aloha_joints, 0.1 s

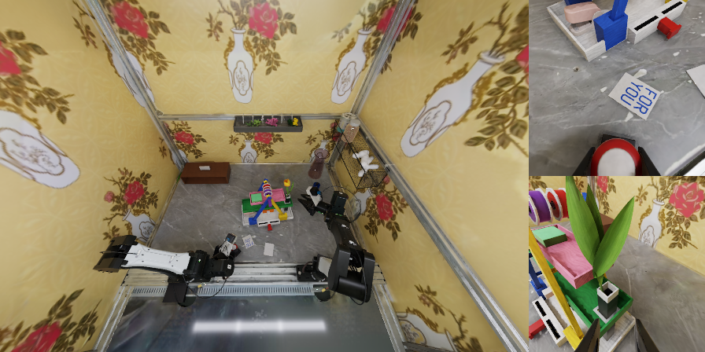R joints -17 68 32 2 -64 -34, 307 -245 196, 62 74 -24, 77 -63 5, 30. L joints -93 57 18 -25 -40 -53, 98 104 66, 63 -38 -67, -50 -86 1, 35. Camera -134 -53 893, 65 0 -76, 0 -100 -1
[-1.625, 0.988, 0.316, -0.429, -0.699, -0.926, 0.37, -0.304, 1.187, 0.552, 0.033, -1.114, -0.597, 0.32]

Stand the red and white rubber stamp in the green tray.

[-1.613, 0.918, 0.408, -0.594, -0.676, -0.874, 0.00, -0.304, 1.187, 0.552, 0.033, -1.114, -0.597, 0.32]
